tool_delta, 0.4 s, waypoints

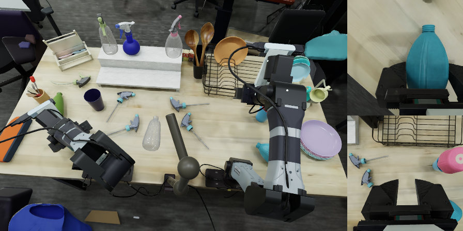R 275 591 422, 3 81 58, 100 1 -7, 38. L -425 813 348, -30 89 33, 75 1 67, 82. Camera 849, 1 87 49, 100 -1 0

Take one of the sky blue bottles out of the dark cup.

R500500500500500500501 L502502501499501500460
